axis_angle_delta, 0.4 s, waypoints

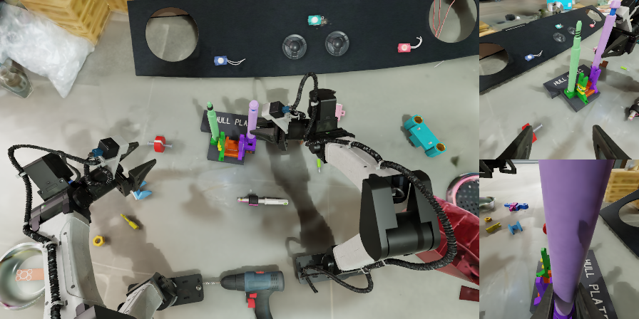R 385 -71 158, 30 92 -27, 95 -31 0, 22. L 327 212 224, 58 -74 -34, -79 -62 0, 60. Camera 87 17 829, 30 -5 -95, -15 -99 0

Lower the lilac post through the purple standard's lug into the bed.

right position: -0.1 0.0 -0.9; rotation: 0.65 -0.35 0.68 0.7; gripper: 0.0
left gripper: 6.0
